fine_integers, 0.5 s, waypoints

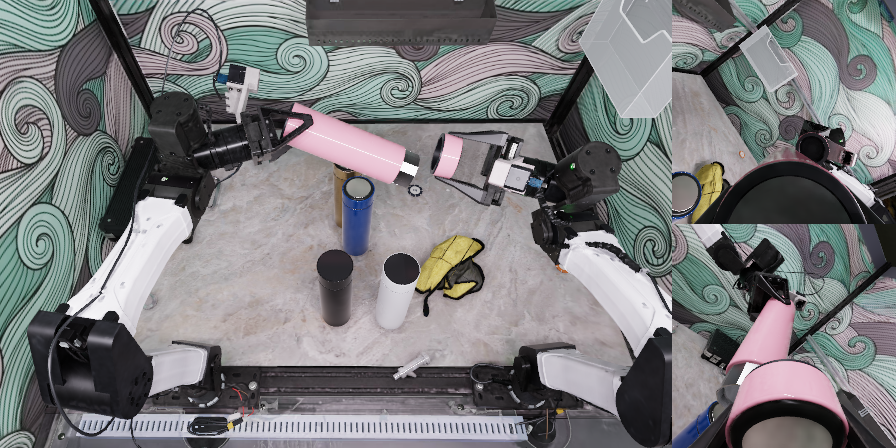R 256 -119 387, 22 97 13, 64 -24 73, 65. L 304 108 404, 34 -94 1, -54 -19 82, 65. Camera -176 46 858, 55 1 -83, 1 -100 -1
25610,-11947,38693,-8569,-16422,-20365,6453,30416,10798,40416,15975,-2078,7423,6493

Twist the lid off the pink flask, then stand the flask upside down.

25071,-12136,38288,-8647,-16294,-20049,4733,27265,12965,40378,18134,-6081,8809,4734
